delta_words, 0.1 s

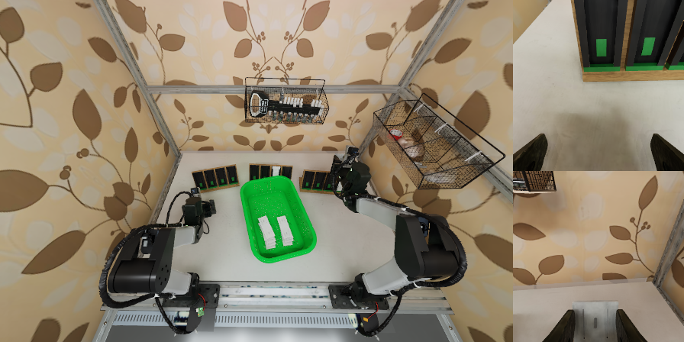R 375 571 544, 10 11 99, 100 0 -10, 38. L -276 748 409, -19 56 81, 98 2 22, 94. Camera 792, -1 77 63, 100 1 0

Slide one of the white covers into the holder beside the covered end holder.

R down 4 away 1 tipaway 2 close 4 L right 0
